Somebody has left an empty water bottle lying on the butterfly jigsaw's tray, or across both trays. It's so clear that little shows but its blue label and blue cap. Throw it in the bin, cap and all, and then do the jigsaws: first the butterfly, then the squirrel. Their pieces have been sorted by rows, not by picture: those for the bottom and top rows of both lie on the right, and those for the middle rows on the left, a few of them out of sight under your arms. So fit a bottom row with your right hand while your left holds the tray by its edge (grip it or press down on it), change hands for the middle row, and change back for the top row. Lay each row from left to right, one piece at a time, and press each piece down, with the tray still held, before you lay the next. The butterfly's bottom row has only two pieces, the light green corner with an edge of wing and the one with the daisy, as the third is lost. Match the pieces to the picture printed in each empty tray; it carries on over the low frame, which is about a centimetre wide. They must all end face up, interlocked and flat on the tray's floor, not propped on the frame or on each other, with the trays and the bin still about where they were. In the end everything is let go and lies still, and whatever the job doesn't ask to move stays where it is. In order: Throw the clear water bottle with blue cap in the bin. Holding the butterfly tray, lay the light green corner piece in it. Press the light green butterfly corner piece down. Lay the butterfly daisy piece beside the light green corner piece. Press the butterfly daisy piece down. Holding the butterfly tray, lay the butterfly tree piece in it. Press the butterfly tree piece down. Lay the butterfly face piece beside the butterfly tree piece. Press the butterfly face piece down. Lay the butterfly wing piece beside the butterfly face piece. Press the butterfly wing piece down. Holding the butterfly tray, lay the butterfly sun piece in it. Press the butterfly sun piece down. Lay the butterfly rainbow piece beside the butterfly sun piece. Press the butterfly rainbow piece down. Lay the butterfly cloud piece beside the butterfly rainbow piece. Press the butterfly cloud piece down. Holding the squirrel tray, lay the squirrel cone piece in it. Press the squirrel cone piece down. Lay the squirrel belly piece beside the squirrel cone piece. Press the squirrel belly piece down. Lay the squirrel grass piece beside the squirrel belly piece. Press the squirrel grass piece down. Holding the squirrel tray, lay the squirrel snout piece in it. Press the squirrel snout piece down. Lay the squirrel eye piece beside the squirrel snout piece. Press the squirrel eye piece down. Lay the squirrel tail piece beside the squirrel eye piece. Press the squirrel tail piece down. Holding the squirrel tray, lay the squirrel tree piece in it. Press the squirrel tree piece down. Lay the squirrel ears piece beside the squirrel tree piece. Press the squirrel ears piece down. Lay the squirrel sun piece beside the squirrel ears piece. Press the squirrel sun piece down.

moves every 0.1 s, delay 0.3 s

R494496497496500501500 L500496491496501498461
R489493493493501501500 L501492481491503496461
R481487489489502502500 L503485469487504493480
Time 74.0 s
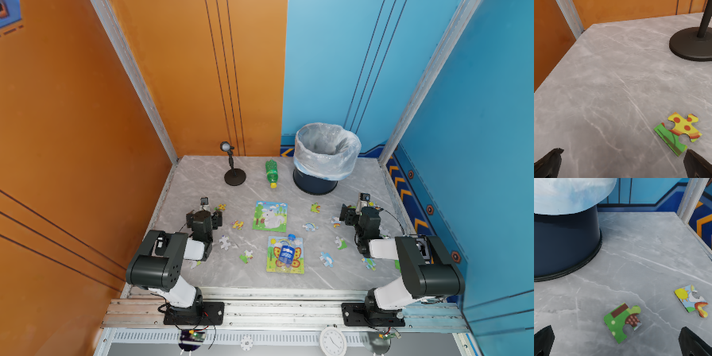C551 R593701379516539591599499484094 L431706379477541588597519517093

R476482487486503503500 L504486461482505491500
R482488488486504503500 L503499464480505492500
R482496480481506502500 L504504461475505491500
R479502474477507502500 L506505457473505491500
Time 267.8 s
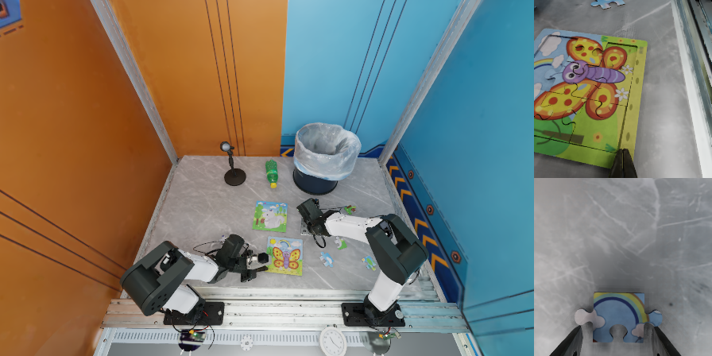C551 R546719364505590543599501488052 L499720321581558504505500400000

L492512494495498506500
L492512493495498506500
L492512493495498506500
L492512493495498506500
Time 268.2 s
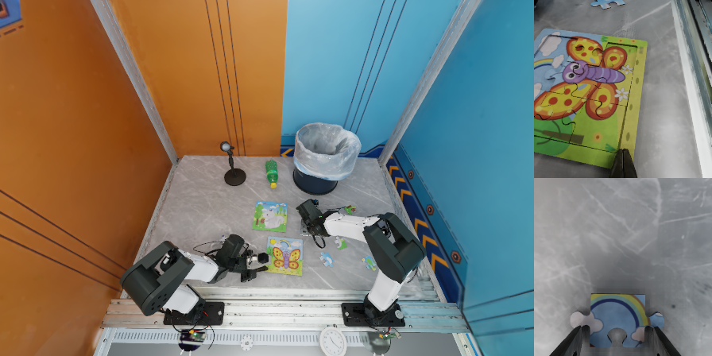C551 R546720364505590543599500488052 L499720321581558504505500400000

L492512494495498506500
L492512494495498506500
R499501499500499500495 L492512494495498506500
R499501499500499500495 L492512493495498506500
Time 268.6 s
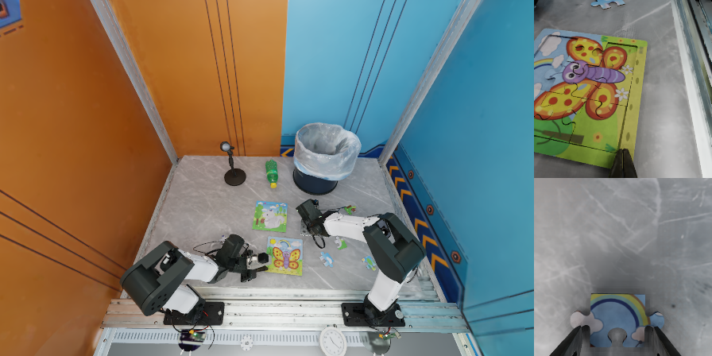C551 R546720364506590543599500487052 L499720321581558504505500400000

R500501499500499500494 L492512493495498506500
R501501499500500500494 L492512493495498506500
R501501499500500500494 L492512494495498506500
R501501499499500500494 L492512494495498506500
R501501499499499500494 L492512494495498506500
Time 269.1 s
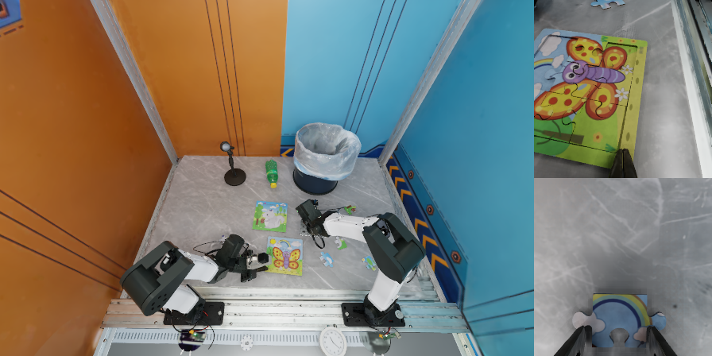C551 R546720364505590543599500487045 L499720321581558504505500400000

R501501499499499500495 L492512493495498506500
R501501498 L492512493495498506500
R500501498 L492512493495498506500
R500501498 L492512494495498506500
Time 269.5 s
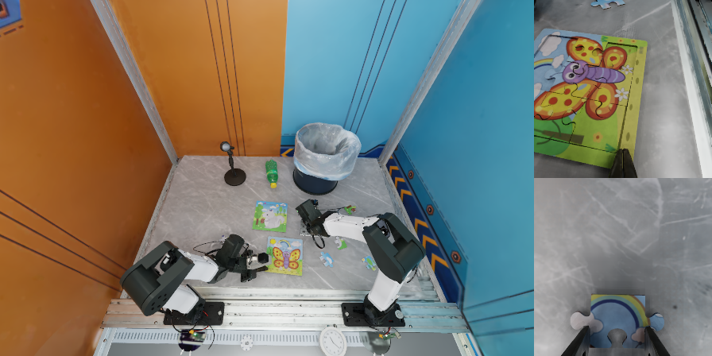C551 R546720364505590544599500487040 L499720321581558504505500400000

R500492498501500501507 L492512494495498506500
R500483498504500503500 L492512494495498506500
R500474498504500503500 L492512493495498506500
R500466500504500503500 L492512493495498506500
R491465500504500502500 L492512493495498506500
R484470497503500502500 L492512494495498506500
R472474490502501502500 L492512494495498506500
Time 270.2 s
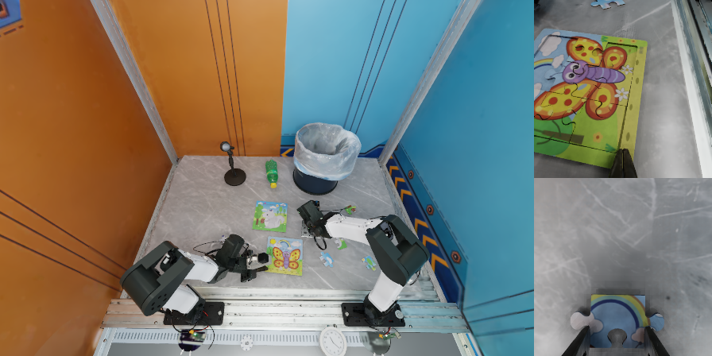C551 R547718362505590543599501487040 L499720321581558504505500400000

R466475484502503501500 L492512494495498506500
R475477490503504501500 L492512493495498506500
R476481489504506501500 L492512493495498506500
R477487486503507500500 L492512493495498506500
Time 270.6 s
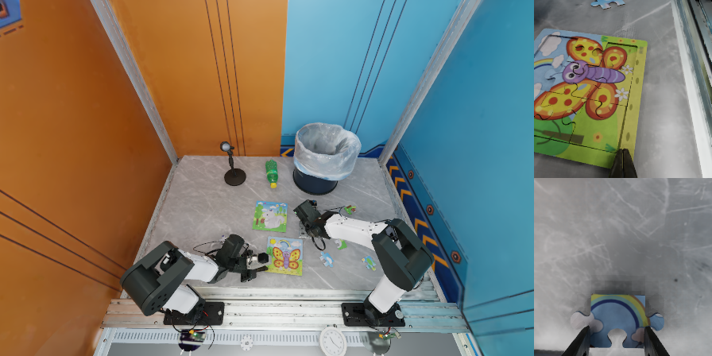C551 R540714357503591542600501491040 L499720321581558504505500400000

R477488488503507499500 L492512494495498506500
R471491486503506500500 L492512494495498506500
R473493487503508499500 L492512494495498506500
R476494487503508499500 L492512493495498506500
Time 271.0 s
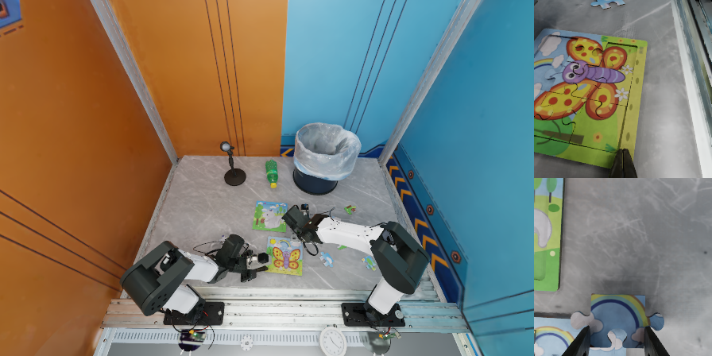C551 R531712351503591541600501492040 L499720321581558504505500400000

R478495489503507500500 L492512493495498506500
R484495493503507500500 L492512493495498506500
R487495497503507500500 L492512494495498506500
R490494500504506500500 L492512494495498506500
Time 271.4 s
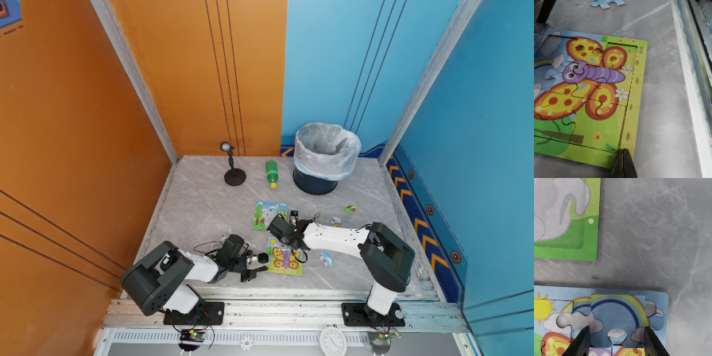C551 R521713344504592540600500490040 L499720321581558504505500400000

R493496503504505500500 L492512494495498506500
R496497504505504500500 L492512493495498506500
R497499506505503500500 L492512493495498506500
R496499506505503500500 L492512494495498506500
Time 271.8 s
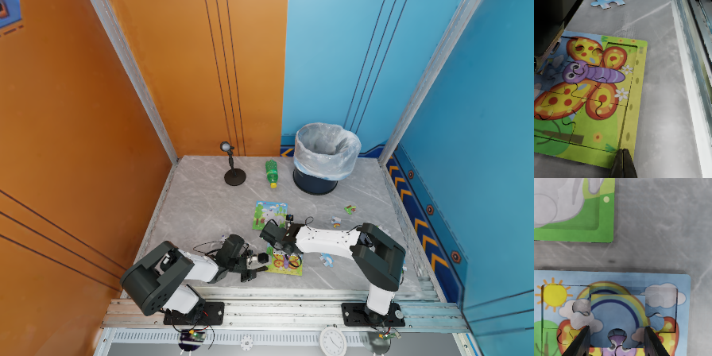C551 R518715342505592539599499487040 L499720321581558504505500400000

R497501505505503500500 L492512494495498506500
R497503505505503500500 L492512494495498506500
R498502505505502500500 L492512493495498506500
R499499505504502500500 L492512493495498506500
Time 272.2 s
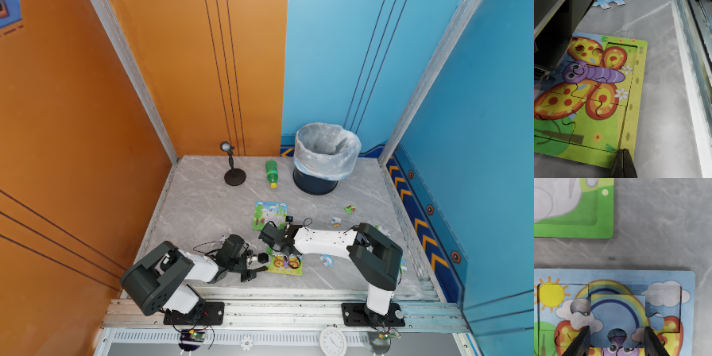C551 R518716341507592539599499486040 L499720321581558504505500400000

R499497505504502500500 L492512493495498506500
R499495506504502500500 L492512494495498506500
R499495506504502500500 L492512494495498506500
R499495505504502500500 L492512494495498506500
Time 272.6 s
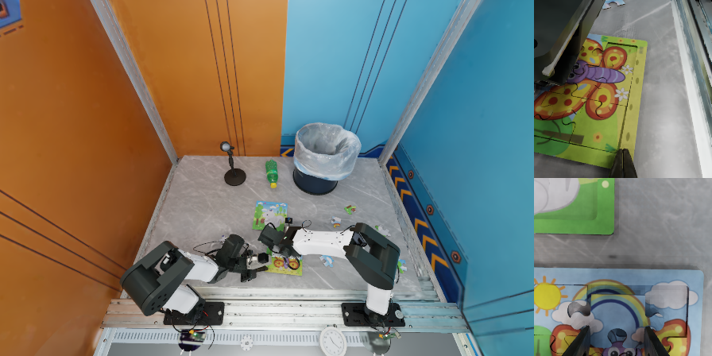C551 R518718341506592539599499486040 L499720321581558504505500400000

R499495505504502500500 L492512493495498506500
R499495505504502500500 L492512493495498506500
R499496504503502500500 L492512493495498506500
R498497503 L492512494495498506500
R498497502 L492512494495498506500
R497498502 L492512494495498506500
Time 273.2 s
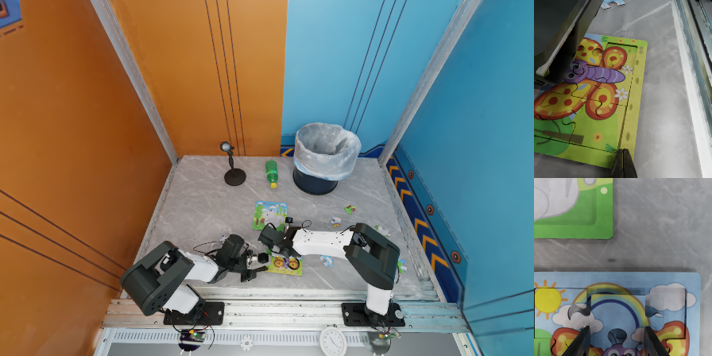C551 R518718342508591541599499485040 L499720321581558504505500400000

R498498501 L492512493495498506500
L492512493495498506500
L492512493495498506500
L492512494495498506500
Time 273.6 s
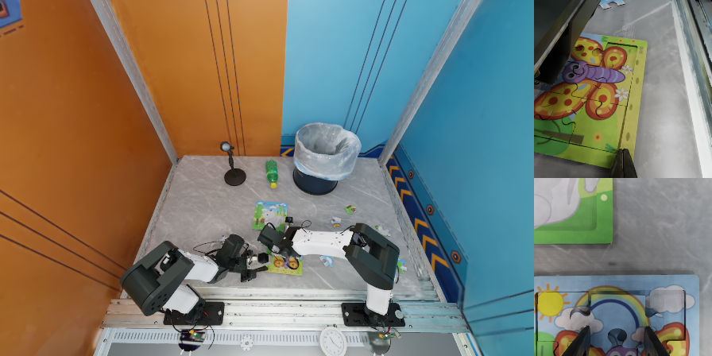C551 R517717343508590542599499484040 L499720321581558504505500400000

R499501500 L492512494495498506500
R498501500 L492512494495498506500
R498502500 L492512493495498506500
R499503499 L492512493495498506500
R499503499 L492512493495498506500
R500503499 L492512494495498506500
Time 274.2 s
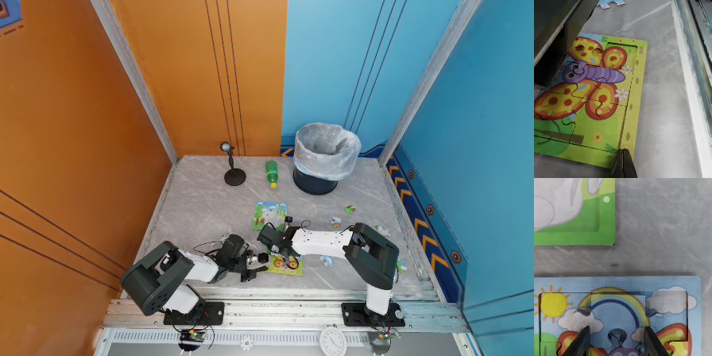C551 R517717343508590542599499484040 L499720321581558504505500400000

R500503499 L492512494495498506500
R500503500 L492512493495498506500
R500503499 L492512493495498506500
R501503499 L492512493495498506500
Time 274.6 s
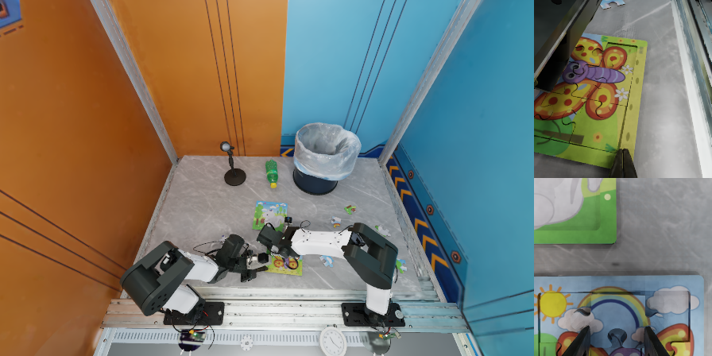C551 R517718343508590542599499484040 L499720321581558504505500400000

R501503499 L492512494495498506500
R501503499 L492512494495498506500
R501503499 L492512494495498506500
R502503499 L492512493495498506500
R502503499 L492512493495498506500
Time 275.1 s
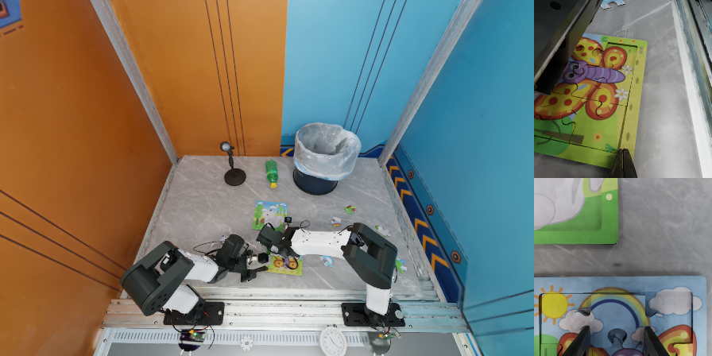C551 R517718343507590543599500484040 L499720321581558504505500400000

R503502498 L492512493495498506500
R503502498 L492512494495498506500
R502501499 L492512494495498506500
L492512494495498506500
L492512493495498506500
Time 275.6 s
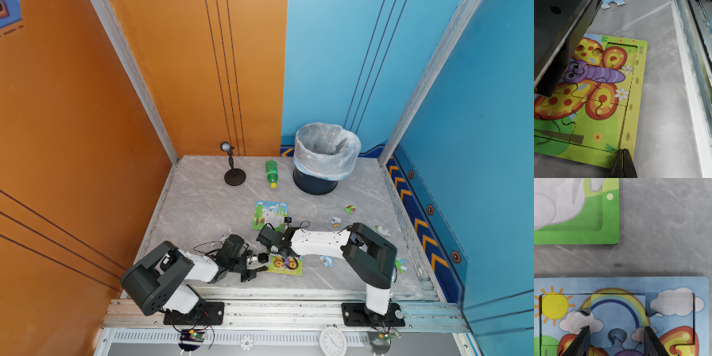C551 R517718343508590542599499484040 L499720321581558504505500400000

L492512493495498506500
L492512493495498506500
L492512494495498506500
R501495502 L492512494495498506500
R502491503 L492512494495498506500
R501490503 L492512493495498506500
R500488502 L492512493495498506500
R499489502 L492512493495498506500
R498491502 L492512494495498506500
R497492502 L492512494495498506500
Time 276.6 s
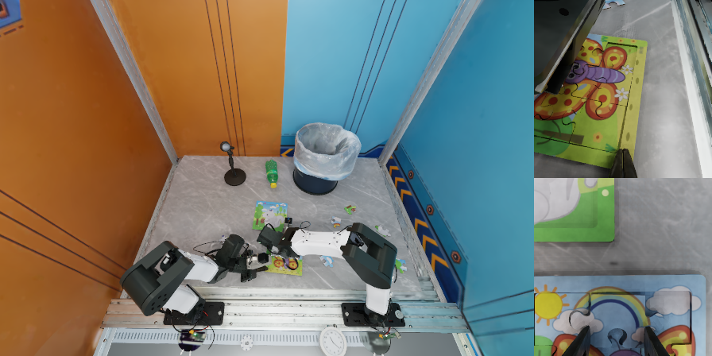C551 R517719342508590542599498484040 L499720321581558504505500400000

R497493502 L492512494495498506500
R497494502 L492512493495498506500
R497495502 L492512493495498506500
R497495502 L492512494495498506500
R496496502 L492512494495498506500
R497497502 L492512493495498506500
R497497502 L492512493495498506500
R497498502 L492512493495498506500
R498498501 L492512494495498506500
R498499501 L492512494495498506500
R498499501 L492512494495498506500
R498499501 L492512493495498506500
L492512493495498506500
L492512493495498506500
L492512494495498506500
L492512494495498506500
L492512494495498506500
L492512493495498506500
L492512493495498506500
L492512493495498506500
L492512494495498506500
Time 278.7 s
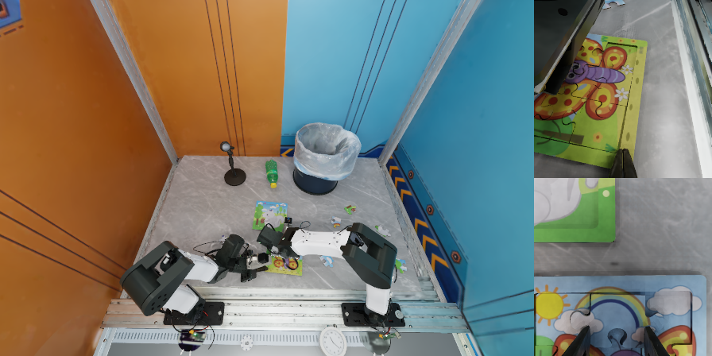C551 R517719343508590542599499484040 L499720321581558504505500400000

L492512494495498506500
L492512494495498506500
L492512493495498506500
R500495501 L492512493495498506500
R501491503 L492512494495498506500
R501489503 L492512494495498506500
R499488503 L492512494495498506500
R499490502 L492512493495498506500
R499492501 L492512493495498506500
R499494501 L492512493495498506500
R499495501 L492512494495498506500
R498496500 L492512494495498506500
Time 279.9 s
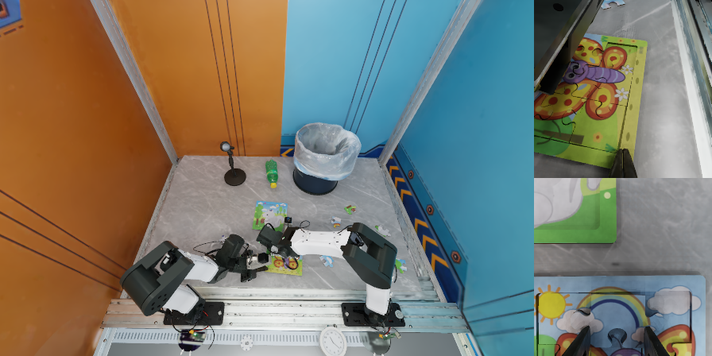C551 R517718343508590542599499484040 L499720321581558504505500400000

R498497500 L492512494495498506500
R498497500 L492512493495498506500
R498498500 L492512493495498506500
R499498500 L492512493495498506500
R499499500 L492512494495498506500
L492512494495498506500
R500500500 L492512494495498506500
R500501500 L492512493495498506500
L492512493495498506500
L492512493495498506500
L492512494495498506500
L492512494495498506500
L492512493495498506500
L492512493495498506500
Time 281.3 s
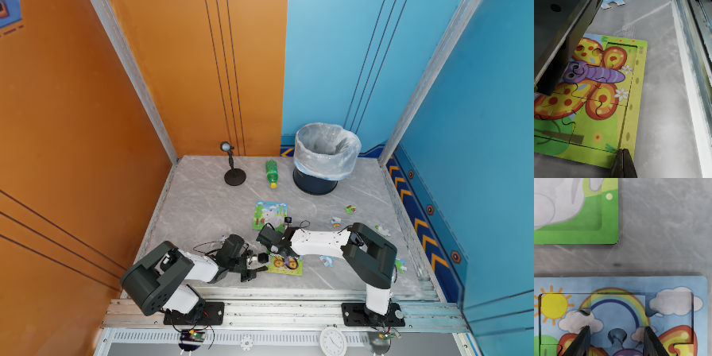C551 R517718343508590542599499484040 L499720321581558504505500400000

L492512493495498506500
L492512494495498506500
L492512494495498506500
L492512494495498506500
L492512493495498506500
L492512493495498506500
L492512493495498506500
L492512494495498506500
R500500500500499500514 L492512494495498506500
R499500499500499500506 L492512494495498506500
R499500500 L492512493495498506500
R499499500 L492512493495498506500
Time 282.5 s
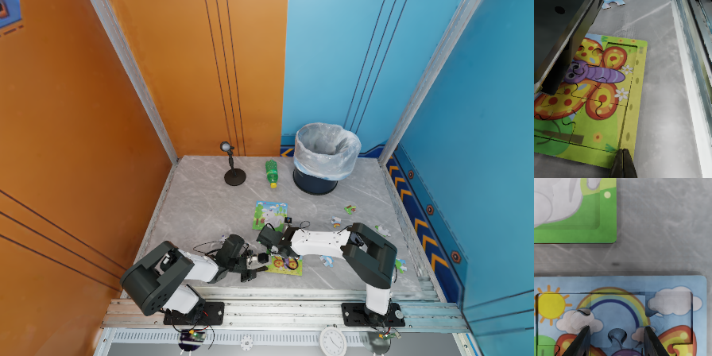C551 R517718343508590542599499484044 L499720321581558504505500400000

L492512494495498506500
L492512494495498506500
L492512494495498506500
R499494500497499500500 L492512493495498506500
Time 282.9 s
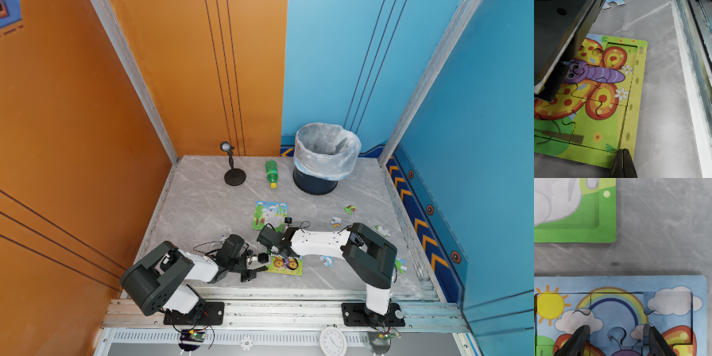C551 R517718343508590542599499484047 L499720321581558504505500400000

R499489500495499501500 L492512493495498506500
R499486506491499502500 L492512493495498506500
R501484512487499503500 L492512494495498506500
R503488516485499503500 L492512494495498506500
R505494513483498502500 L492512494495498506500
R504505504486497500495 L492512493495498506500
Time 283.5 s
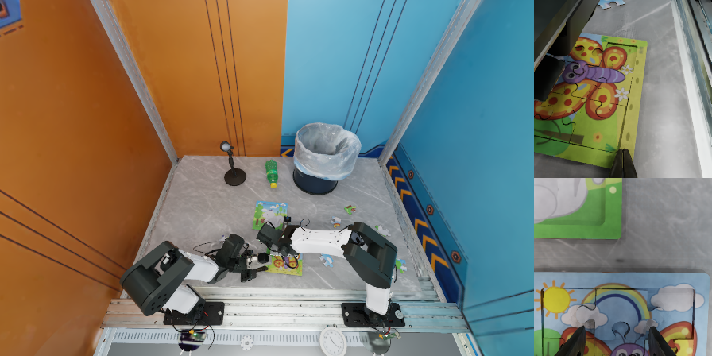C551 R516717343506593538599500486047 L499720321581558504505500400000

R503513497489497498495 L492512493495498506500
R502515493493497498494 L492512493495498506500
R501513495496498498494 L492512494495498506500
R501511497497499499494 L492512494495498506500
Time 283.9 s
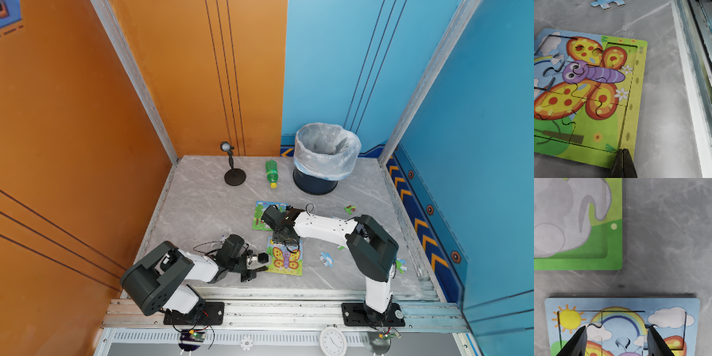C551 R517714349502597526599502485043 L499720321581558504505500400000

R502512497497499499494 L492512494495498506500
R502512497497499498494 L492512493495498506500
R502512498498500499494 L492512493495498506500
R502511499498500499494 L492512493495498506500
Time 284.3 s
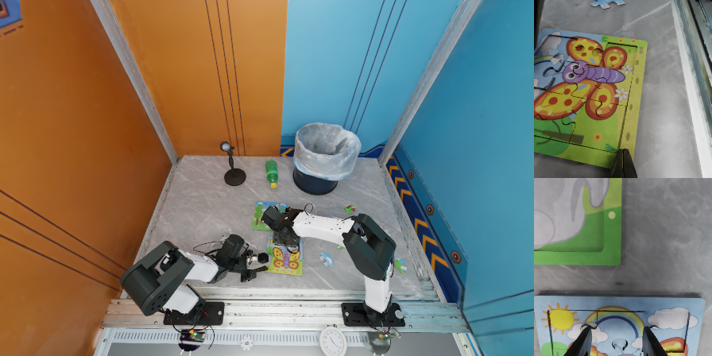C551 R517716348502597523599501487036 L499720321581558504505500400000

R501510499499500499494 L492512494495498506500
R502510498498500498494 L492512494495498506500
R503511498498500498494 L492512494495498506500
R504513498497500497494 L492512493495498506500
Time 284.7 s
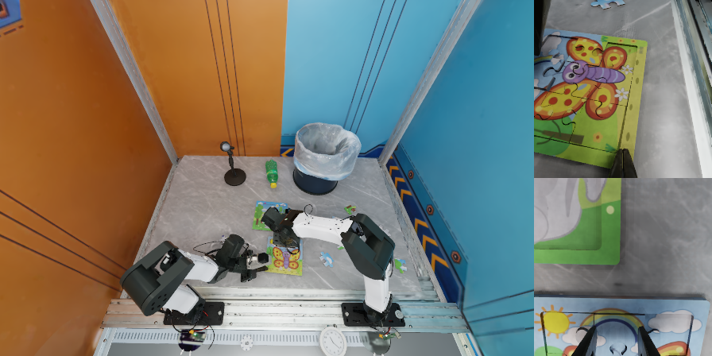C551 R517717348502597523599501487028 L499720321581558504505500400000

R505515499496500496494 L492512493495498506500
R504514499497500496494 L492512493495498506500
R505514499497500496494 L492512494495498506500
R506516498496501496494 L492512494495498506500
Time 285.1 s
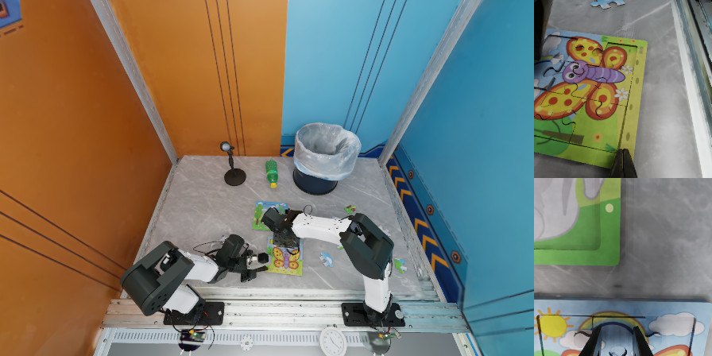C551 R517719348502597523599500487021 L499720321581558504505500400000

R507516498496501495494 L492512494495498506500
R507515498496501496494 L492512493495498506500
R507515498496501496495 L492512493495498506500
R507515497496500496495 L492512493495498506500
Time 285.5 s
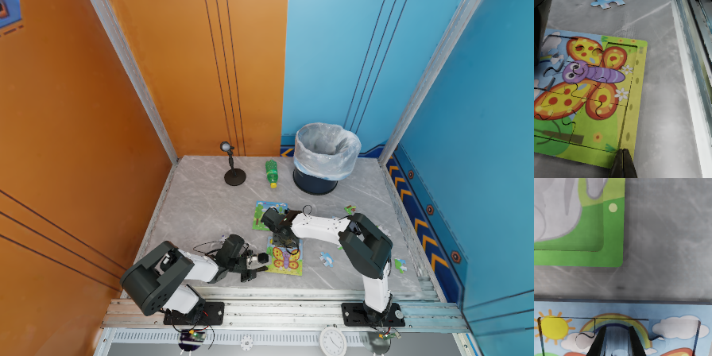C551 R517719348502597522599501487014 L499720321581558504505500400000

R508515497496501496495 L492512494495498506500
R508515496496501496495 L492512494495498506500
R508514496496501496500 L492512494495498506500
R508514496496501496500 L492512493495498506500
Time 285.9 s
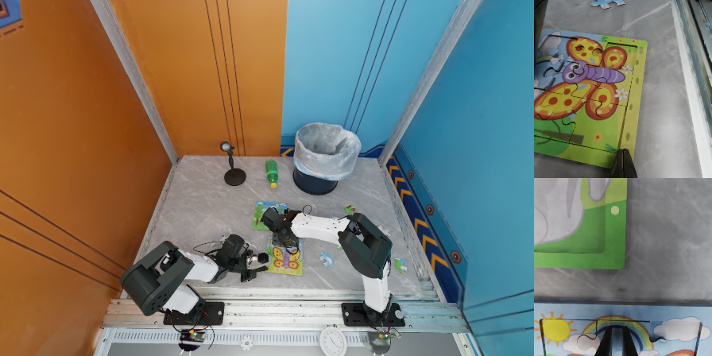C551 R517719348502597523599501487003 L499720321581558504505500400000

R508513496496501496500 L492512493495498506500
R508513496496501496500 L492512493495498506500
R508513496496501496500 L492512494495498506500
R508513496496501496500 L492512494495498506500
